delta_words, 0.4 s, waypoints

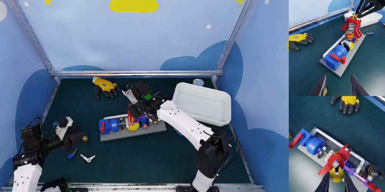R -52 668 469, -40 80 44, 72 -2 69, 22. L -295 685 355, 65 38 66, 71 1 -71, 42. Camera 883, 0 77 64, 100 0 0

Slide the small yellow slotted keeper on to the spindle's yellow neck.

R left 12 down 2 away 10 tipleft 1 close 22 L right 0 tipaway 0 close 1
